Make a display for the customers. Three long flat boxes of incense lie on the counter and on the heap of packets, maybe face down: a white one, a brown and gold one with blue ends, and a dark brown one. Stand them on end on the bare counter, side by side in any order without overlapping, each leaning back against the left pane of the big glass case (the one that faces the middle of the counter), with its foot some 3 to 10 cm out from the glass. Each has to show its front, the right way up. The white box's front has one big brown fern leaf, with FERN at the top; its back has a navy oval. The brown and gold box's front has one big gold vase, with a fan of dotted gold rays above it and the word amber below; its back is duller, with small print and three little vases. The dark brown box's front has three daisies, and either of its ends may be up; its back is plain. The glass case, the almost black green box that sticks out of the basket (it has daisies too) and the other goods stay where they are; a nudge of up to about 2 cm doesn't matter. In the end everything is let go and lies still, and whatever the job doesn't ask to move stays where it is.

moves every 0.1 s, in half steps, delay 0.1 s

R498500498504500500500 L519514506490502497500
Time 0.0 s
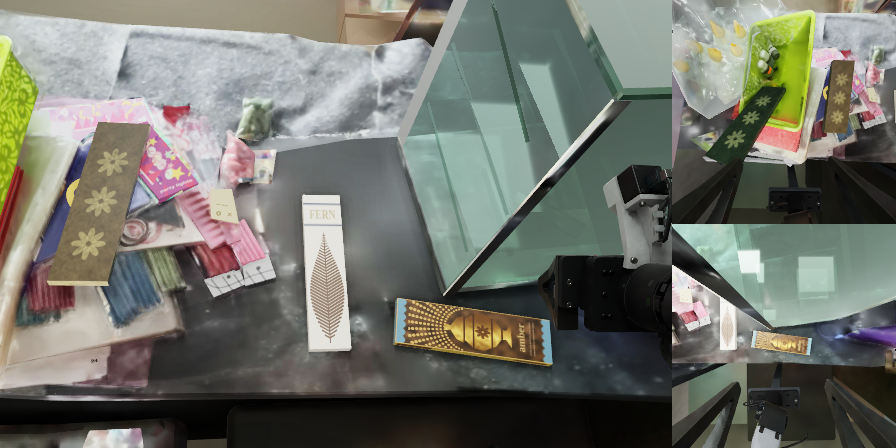C562 R586640308498589546600500505092 L407640318497588547600500507092

R496500496508500501500 L541530510481504494500
R495498491508500501500 L576546520471508491500
R495496487510502501500 L596554520465510490500
R495494487510502501494 L613556517464510494494
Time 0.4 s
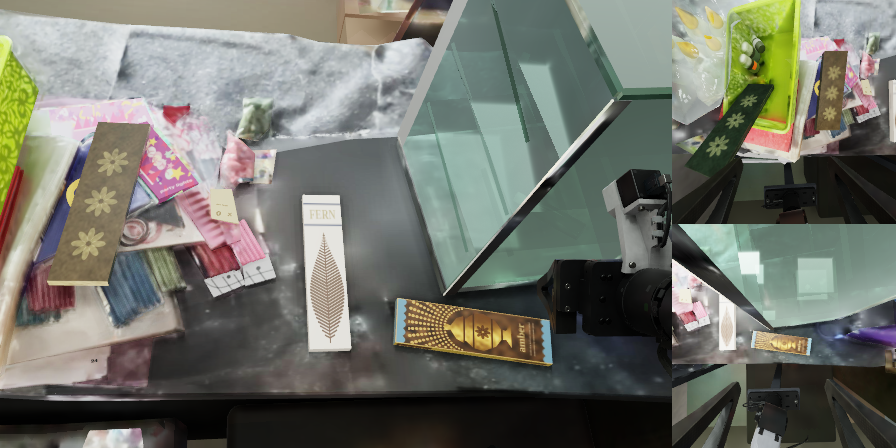C562 R586640307499588548600499504092 L418647323504593537600496498092

R495498487508502501494 L619554516466506499494
R495500489508500501494 L626552523472504503494
R495500489506500501500 L627550533479500508500
R497500492 L626552531485496511500
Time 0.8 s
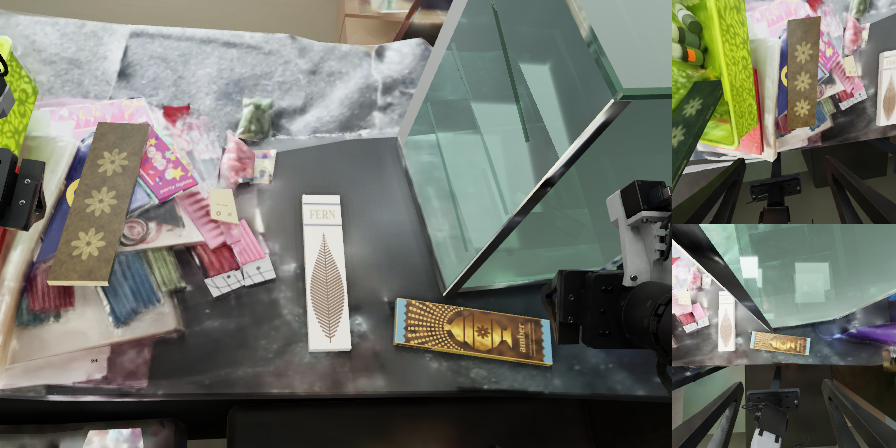C562 R586640305500587550600498503085 L438656327508597522599494489085

R495500491506500501500 L626552529489494513500
R497502494 L624552527496490516500
R495500493 L626554529502488516500
R496498496 L626556525508486517500
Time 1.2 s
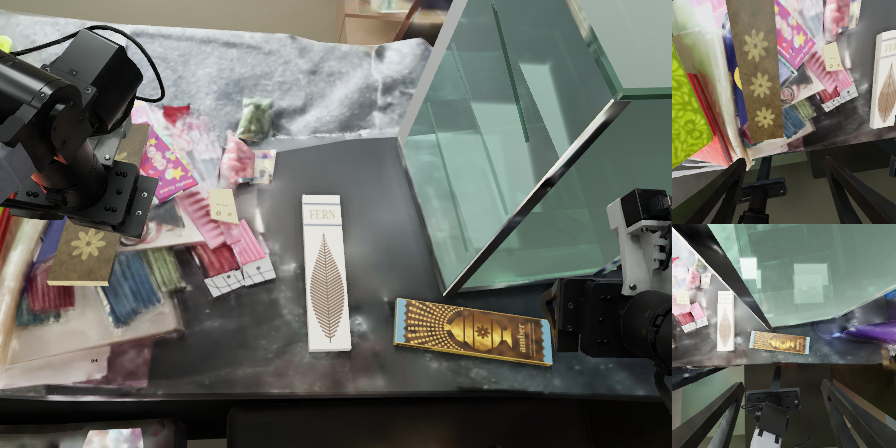C562 R586640304501586551600497502084 L461666330502599512599500485085

R496498496502500500500 L626558525513486515500
R496498498 L624558525517484514500
R496500498 L624560525521482510500
R498498496 L624560525525480507500
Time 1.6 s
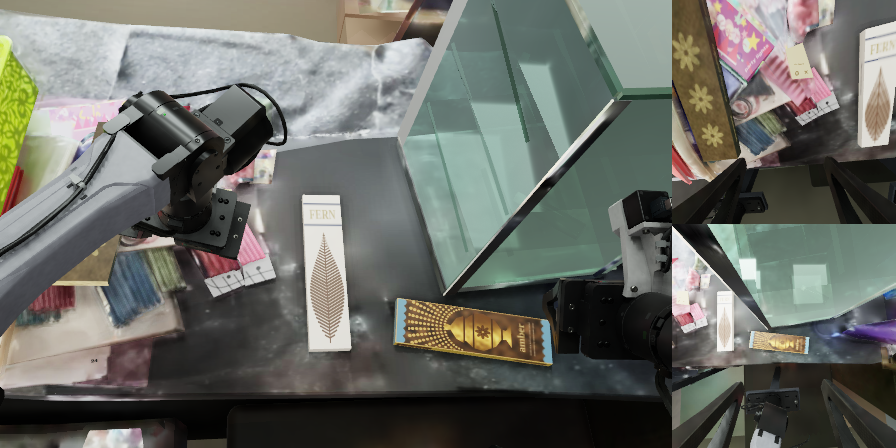C562 R586640303501586551600497502084 L484678331495599515599507485085

R498498496 L626562523530480505500
R498498496 L628560525534478499500
R496498496502502500500 L628562525537476496500
R496498496 L620556526539474492500
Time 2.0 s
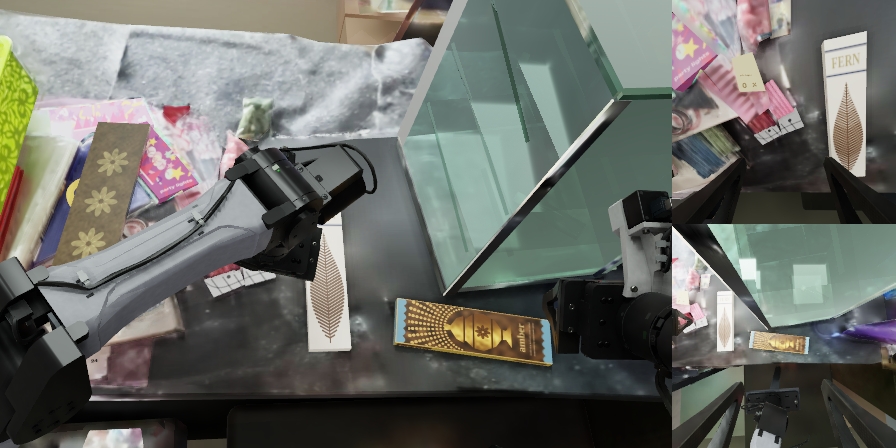C562 R586640303501586551600497502084 L506690332493596526599510491085

R496498496 L612550527539474488500
R496498496 L592538527536474486500
R496498496 L573528530534476485500
R496498496 L544510527525482490500
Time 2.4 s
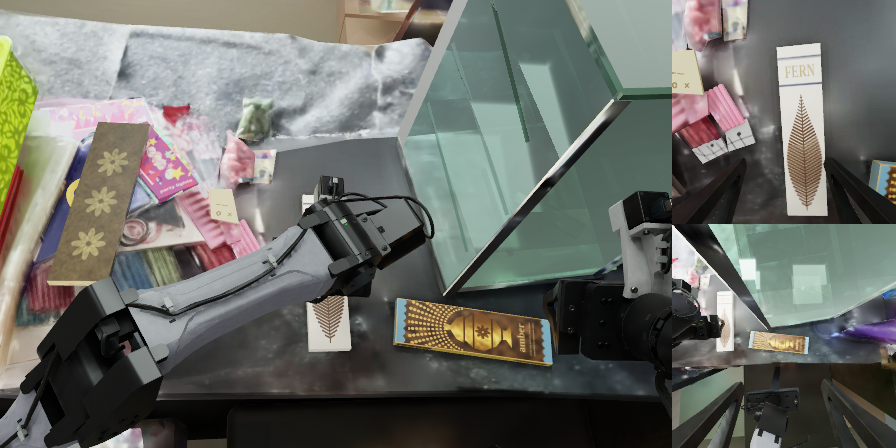C562 R586640303502586551600497502084 L524699333496592539600505500085

R496498496 L520500524519486496500
R496498496 L506494519512490499500
R498498496 L501496514510492501500
R496498498 L493494505506496505500
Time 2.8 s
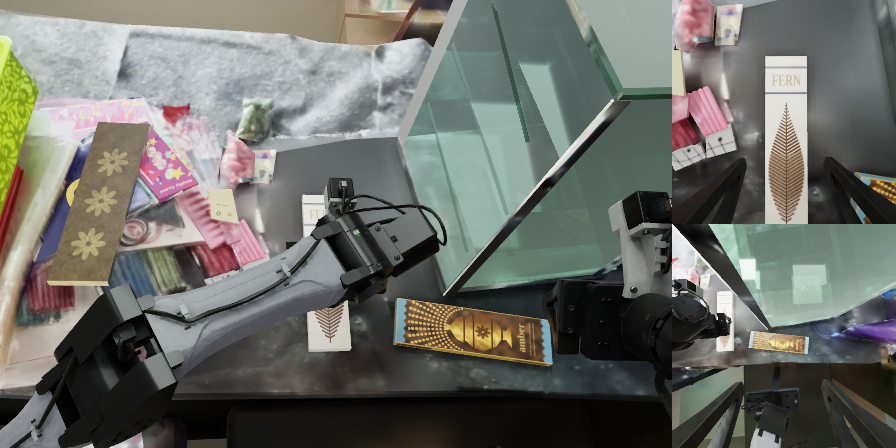C562 R586640303502586551600497501084 L528700335498589545600500505085

R496498498502500502500 L488488499501500506500
R496498498 L488490499
R496498498 L488490499
R494498497 L490490499
R494498497 L490490499
R494498497 L490490499
R494498497 L490488499
R496498498 L490490499
R496498498 L490490499
R496498498 L490490499
R494500497 L490490499
R494498497 L490490499
R494500497 L490490499
R496500498 L490490499
R496500500 L490490499
R498500500 L491526509501502506500
R500500500500500500500 L494564519501502510500
L494576523501502510500
L495580526501504510500
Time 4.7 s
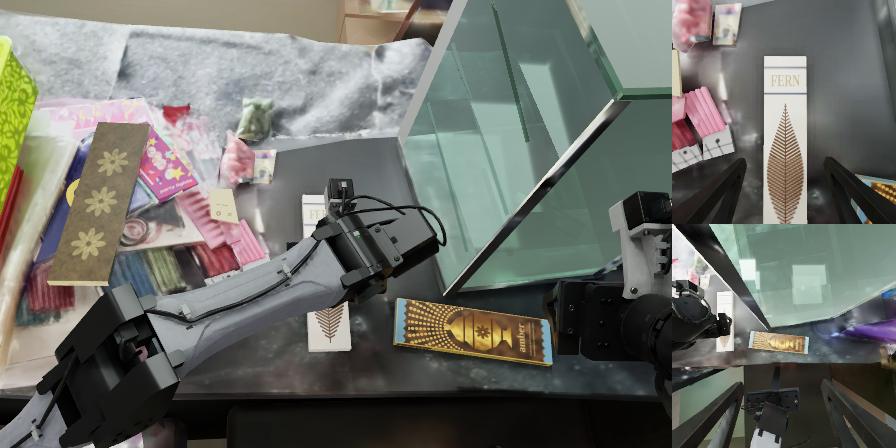C562 R586640303502586551600497501084 L529702336498589545600500505085

L493574529501502510500
L491562533503502508500
L491558531501502506500
L493552527500502504500
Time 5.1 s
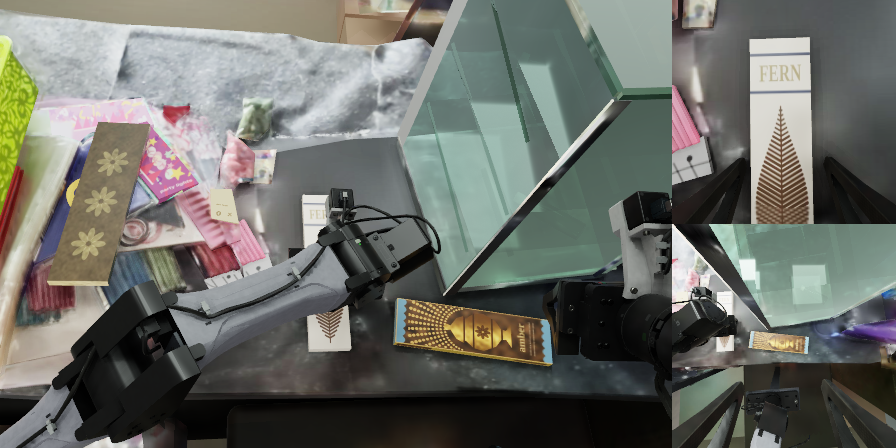C562 R586640303502586551600497501084 L530710338497590544600502504085

L490550523
L486550519497500506500
L486550515497500506500
L485550513497498508500
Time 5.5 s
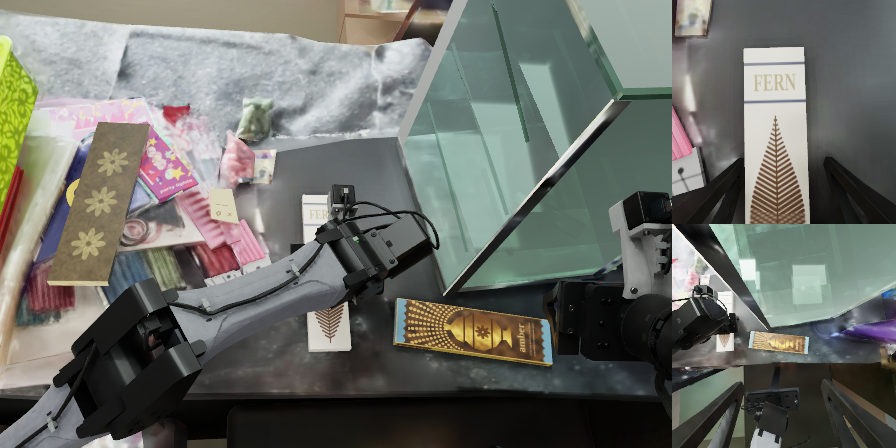C562 R586640303502586551600497501084 L531711340499589546600500503085

L483552510495498508500
L483552508495500510500
L483534506495498508500
L483516506497496506500
L483516506497496506500
L483518506497496506500
L483518506497496506500
L483518506497496506500
L483518506497496506500
L483518506497496506500
L483518506497496506500
L483518506497496506500
L485516507
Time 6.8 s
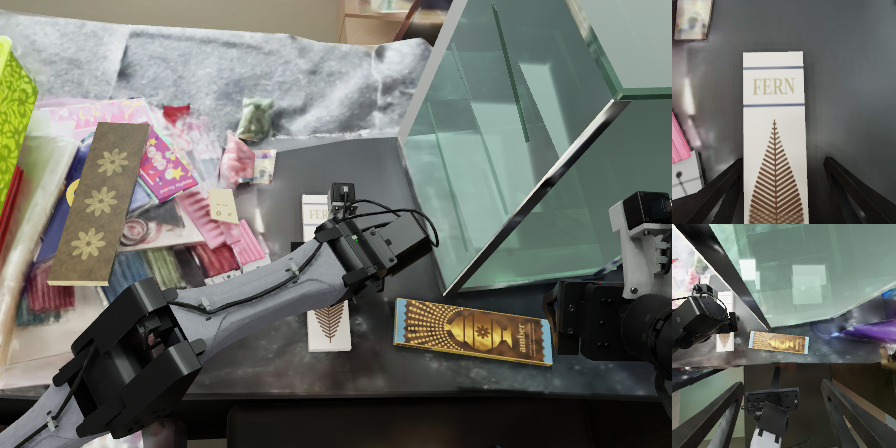C562 R586640303502586551600497501084 L530711341499588547600500503085

L490516503
L490516499
L492516497
L492516497
